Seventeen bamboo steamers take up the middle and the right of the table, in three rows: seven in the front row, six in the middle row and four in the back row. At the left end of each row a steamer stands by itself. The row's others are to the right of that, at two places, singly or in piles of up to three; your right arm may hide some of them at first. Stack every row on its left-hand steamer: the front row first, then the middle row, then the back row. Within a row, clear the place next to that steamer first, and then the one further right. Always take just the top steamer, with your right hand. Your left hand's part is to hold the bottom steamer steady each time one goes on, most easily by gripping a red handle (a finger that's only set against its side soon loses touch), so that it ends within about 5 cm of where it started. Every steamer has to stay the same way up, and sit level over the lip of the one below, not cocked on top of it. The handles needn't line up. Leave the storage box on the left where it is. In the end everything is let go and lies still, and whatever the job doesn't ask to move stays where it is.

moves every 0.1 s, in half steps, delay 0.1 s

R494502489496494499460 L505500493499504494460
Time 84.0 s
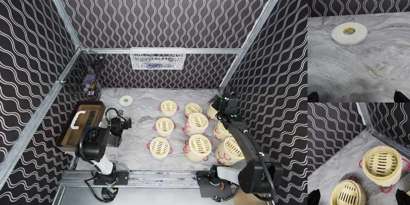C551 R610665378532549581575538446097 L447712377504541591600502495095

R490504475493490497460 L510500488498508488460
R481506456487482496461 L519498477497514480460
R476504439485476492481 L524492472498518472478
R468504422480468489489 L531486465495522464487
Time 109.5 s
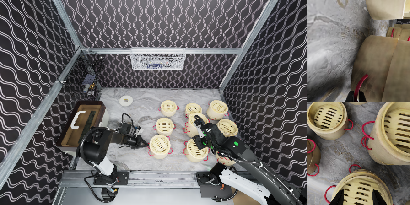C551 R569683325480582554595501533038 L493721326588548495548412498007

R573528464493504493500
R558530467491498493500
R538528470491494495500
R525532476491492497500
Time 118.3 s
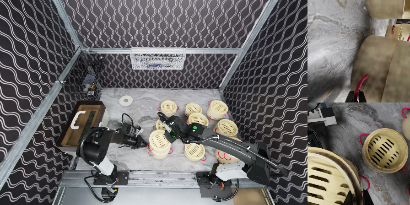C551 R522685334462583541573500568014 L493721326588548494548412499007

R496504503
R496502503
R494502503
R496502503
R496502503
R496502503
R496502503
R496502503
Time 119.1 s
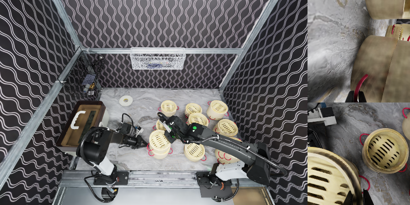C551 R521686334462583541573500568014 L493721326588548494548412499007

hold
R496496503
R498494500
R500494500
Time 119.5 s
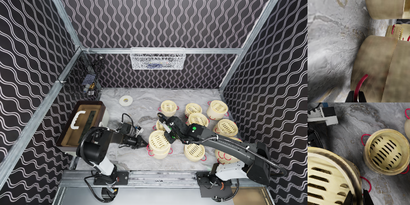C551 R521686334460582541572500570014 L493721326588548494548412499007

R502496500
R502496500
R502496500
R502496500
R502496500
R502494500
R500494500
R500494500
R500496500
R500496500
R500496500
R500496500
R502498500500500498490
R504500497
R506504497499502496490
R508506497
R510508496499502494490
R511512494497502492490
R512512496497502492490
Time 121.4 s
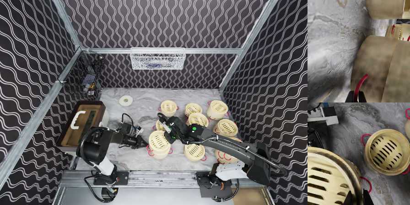C551 R521687334460582541572500570014 L493721326588548494548412499007

R510516496496502490490
R510520496496502490490
R510522496496502488490
R510526496494502489490
R510530496494502487490
R508532497494502487490
R508536497494502485490
R510530496494502487490
R510526496494502489490
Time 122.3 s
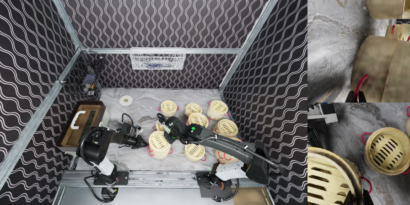C551 R521689334462583540572499570014 L493721326588548494548412499007

R510522496496502488490
R510522496496502488490
R510522496496502488490
R510522496496502488490
R510522496496502488490
R510518496496502490490
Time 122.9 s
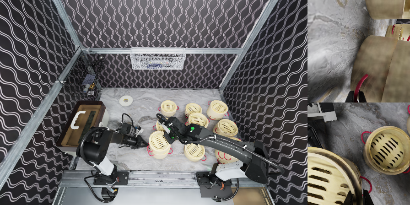C551 R521689334463584540572499570014 L493721326588548494548412499007

R507518495495500493490
R507518495495500493490
R507518495495500493490
R507516495495500493490
R507516495495500493490
R507516495495500493490
R507516495495500493490
R507516495495500493490
R507508495497500494490
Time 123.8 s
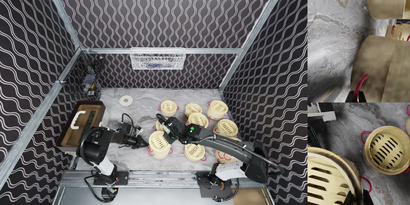C551 R521689334463584540572498570014 L493721326588548494548412499007

R507498495498500498490
R507484495500500502490
R507470495503500504490
R507466495503500506490
R507460493505500507490
R502462498506500511490
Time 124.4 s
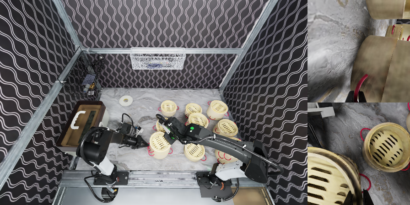C551 R522690333466586538572497570014 L493721326588548494548412499007

R496466501508500511490
R494472503508500511490
R494476503505500509490
R495478505505502509490
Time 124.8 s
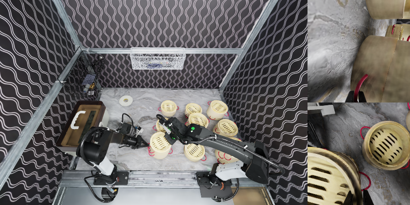C551 R523689332465585539572498570014 L493721326588548494548412499007

R495478505505502509490
R495478505505502509490
R495478505505500509490
R495478505505500509490
R494478503505500509490
R494478503505500509490
R495478505505500509490
R495478505505500509490
R494478503505500509490
R494478503505500509490
R494478503505500509490
R495478505505500509490
R494478503505500509490
R495480505505500509490
R495482505505500507490
R495484505505500507490
R495484505505500507490
R495484505505500507490
R495484505505500507490
R495484505505500507490
R495484505505500507490
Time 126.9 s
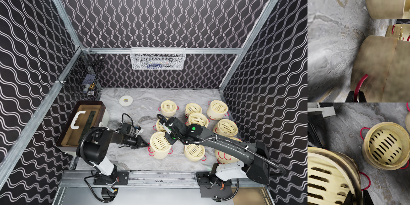C551 R523688332464585539572498570014 L493721326588548494548412499007

R495488505503500506490
R496494503
hold
hold
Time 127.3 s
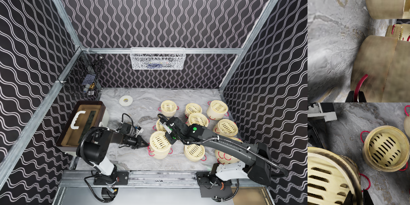C551 R522687333462583541572499570014 L493721326588548494548412499007

R496502503
R496504503
R496508503500500498490
R496512503
R496514503497500496490
R496518503
R496520503497500494490
R496524503495500493490
R496526503495500493490
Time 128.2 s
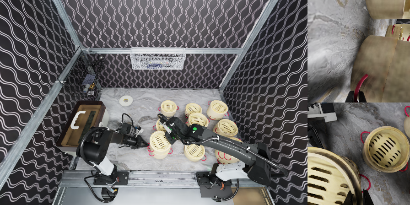C551 R522687333462583540572499570014 L493721326588548494548412499007

R496526503495500493490
R496522503495500493490
R496522503495500493490
R496520503497500494490
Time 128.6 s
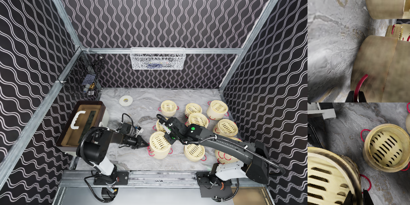C551 R522690333464585539572498570014 L493721326588548494548412499007

R498514500
R498512500
R498512500
R498512502
R498512500
R498512500
R498512500
R498512500
R498512500
R498512500
R498510500
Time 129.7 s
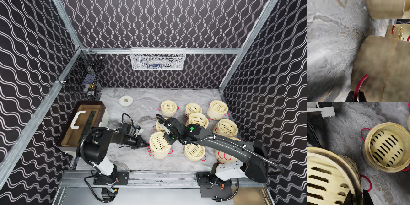C551 R521691333465585539572498570014 L493721326588548494548412499007

R500506500
R500506500
R500506500
R500506500
R500506500
R500506500
R502506500
R502504500
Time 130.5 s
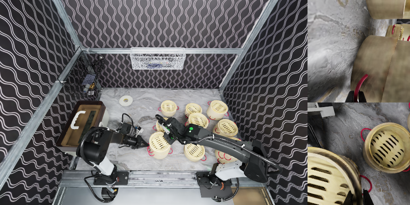C551 R521691333465585539572497570014 L493721326588548494548412499007

R502504498
R504504497
R504504497
R502504498
R504504497
R504504497498500498527 L500500500
R502504498498500498527 L500502500
R502484498498500500522
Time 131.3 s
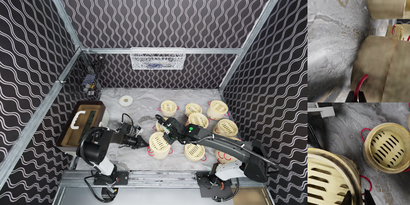C551 R521691333465585539572497570037 L493721326588548494548412499007

R502462500
R502430500503502504500
R504406499503502506500
R509422495
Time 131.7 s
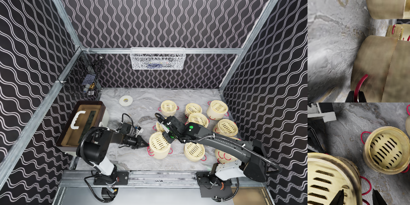C551 R519684335463584540572498569037 L493721326588548494548412499007

R546448483500512500500
R581474473498522498500
R601480470498528498500
R609496469497532496500
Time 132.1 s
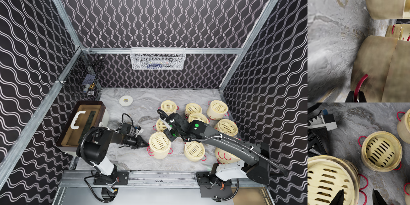C551 R525678332464582543577500564037 L493721326588547495547412499007

R607514473495532497500
R609530475495534495500
R586524483495528495500
R582520483497528496500
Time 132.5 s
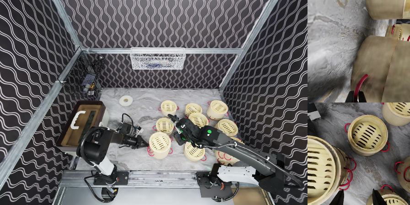C551 R538681328470583547585500553037 L493721326588547495547412498007

R585520485497530496500
R602530478497532496500
R582520483499526496500
R582522481499526496500
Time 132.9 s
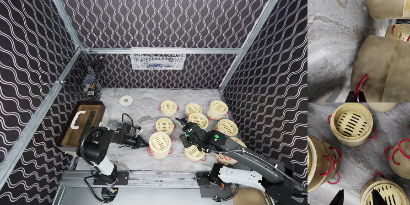C551 R549684326476583550591501541037 L493721326588547495547412498007

R584526481497528496500
R600536477497532494500
R580526480497526494500
R578526480497526494500
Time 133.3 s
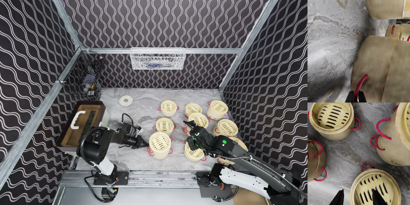C551 R560688324482583553596502529037 L493721326588547495547412498007

R584532479497528494500
R599542475495532495500
R579530476497524494500
R571528477497522494500
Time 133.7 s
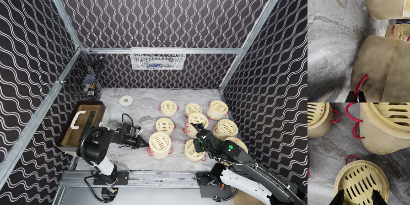C551 R571692322489582555599503515037 L493721326588547495547412498007

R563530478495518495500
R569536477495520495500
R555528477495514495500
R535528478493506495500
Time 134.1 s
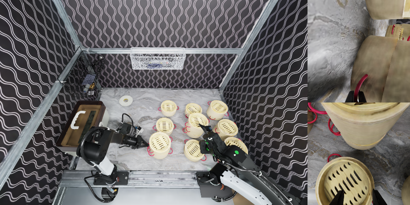C551 R579696321495582557600503504037 L493721326588547495547412498007

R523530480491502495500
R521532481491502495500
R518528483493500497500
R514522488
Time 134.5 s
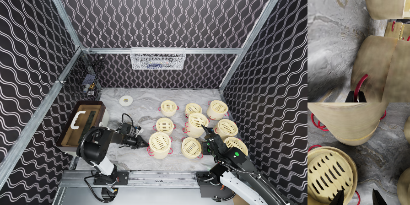C551 R582700320499584555600501500038 L493721326588547495547412498007

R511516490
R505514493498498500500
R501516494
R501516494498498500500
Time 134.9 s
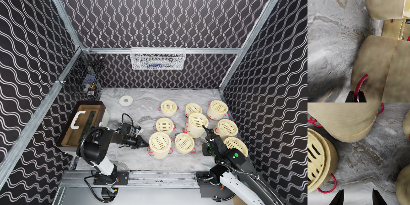C551 R584703319500584554600500499038 L493721326588547495547412498007

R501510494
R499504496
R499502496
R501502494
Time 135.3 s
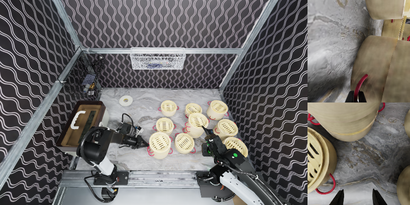C551 R584704319500584554600500499038 L493721326588547495547412498007

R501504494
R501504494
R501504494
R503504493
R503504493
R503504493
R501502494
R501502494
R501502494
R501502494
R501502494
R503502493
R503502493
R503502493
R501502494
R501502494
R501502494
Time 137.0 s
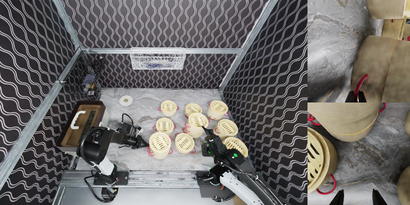C551 R584704319500584554600501499038 L493721326588547494547412499007

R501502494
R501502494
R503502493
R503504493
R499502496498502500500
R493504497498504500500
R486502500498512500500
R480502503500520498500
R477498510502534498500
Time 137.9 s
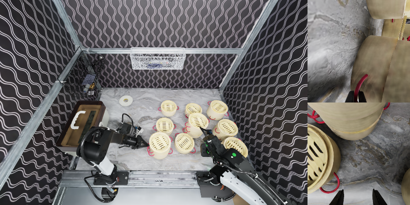C551 R581705319499585552600501500038 L493721326588548494548412499007

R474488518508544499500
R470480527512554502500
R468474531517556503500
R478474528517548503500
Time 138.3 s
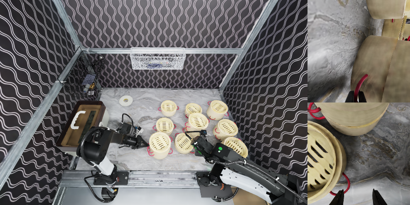C551 R574707319511587548599497483038 L493721326588548494548412499007

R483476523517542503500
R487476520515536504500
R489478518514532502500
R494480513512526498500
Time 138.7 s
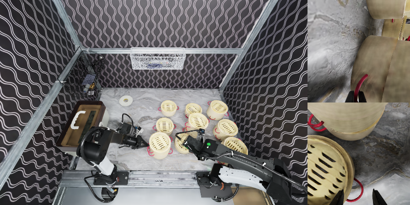C551 R570707322518586548594499467038 L493721326588548494548412499007

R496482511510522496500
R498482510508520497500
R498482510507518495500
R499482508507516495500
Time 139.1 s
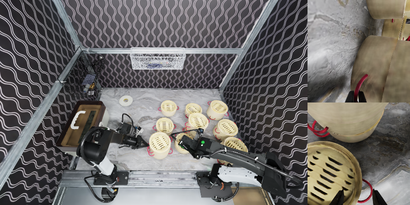C551 R567707323521585548591501458038 L493721326588548494548412499007

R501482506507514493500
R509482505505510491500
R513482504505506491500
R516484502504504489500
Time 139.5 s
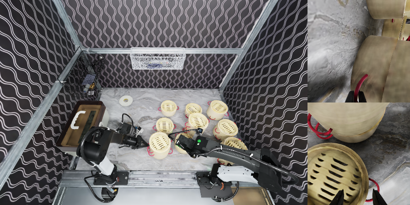C551 R565706323522585548589503454038 L493721326588548494548412499007

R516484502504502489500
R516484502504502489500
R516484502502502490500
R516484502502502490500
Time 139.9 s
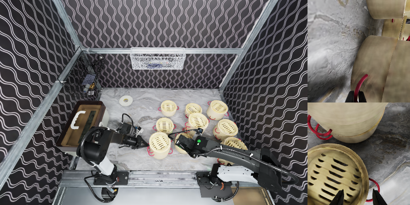C551 R565706323522585548588504453038 L493721326588548494548412499007

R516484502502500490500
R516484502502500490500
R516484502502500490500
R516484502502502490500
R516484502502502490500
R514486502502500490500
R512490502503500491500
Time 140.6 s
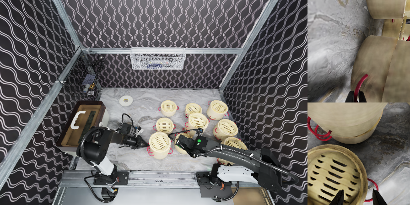C551 R566706323523584548588503453038 L493721326588548494548412499007

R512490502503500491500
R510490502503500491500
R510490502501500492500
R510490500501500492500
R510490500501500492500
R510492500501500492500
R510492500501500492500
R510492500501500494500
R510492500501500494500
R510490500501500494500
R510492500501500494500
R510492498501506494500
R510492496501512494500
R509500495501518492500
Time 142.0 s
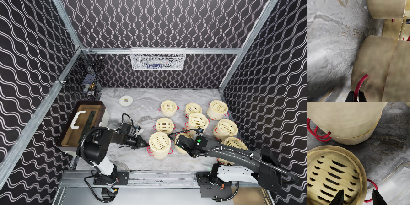C551 R566706323524584548587502451038 L493721326588548494548412499007

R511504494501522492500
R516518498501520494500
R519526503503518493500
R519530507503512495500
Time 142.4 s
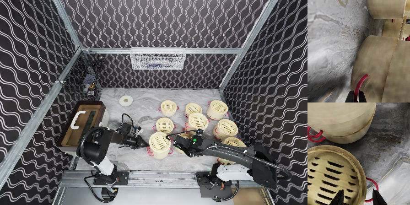C551 R565708323529584545583502444038 L493721326588548494548412499007

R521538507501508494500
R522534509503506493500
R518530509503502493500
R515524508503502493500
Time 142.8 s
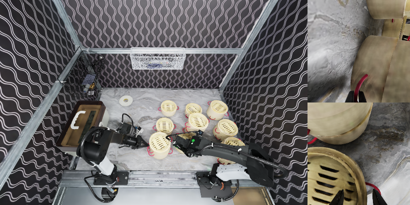C551 R567713324530584544581502441038 L493721326588548494548412499007

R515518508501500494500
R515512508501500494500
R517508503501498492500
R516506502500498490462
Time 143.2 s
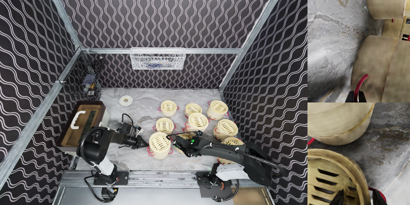C551 R567716325529584545581504441038 L493721326588548494548412499007

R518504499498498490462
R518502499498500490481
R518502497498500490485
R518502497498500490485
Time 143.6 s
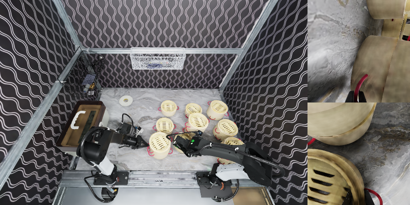C551 R566716325529584545581504441015 L493721326588548494548412499007

R520502497498500490485
R511492494501500492490
R503480491501500492490
R494456487501496494490
R483434484503494495490
R493408495506482497490
R515390504505472495490
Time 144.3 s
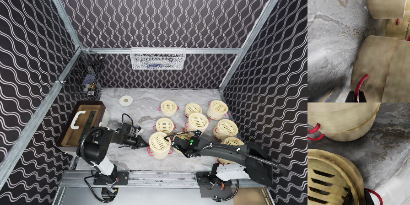C551 R562709324526584547583505445015 L493721326588548494548412499007

R532378513507460491490
R535374519506450485490
R524380523505444481490
R512384522503442479490
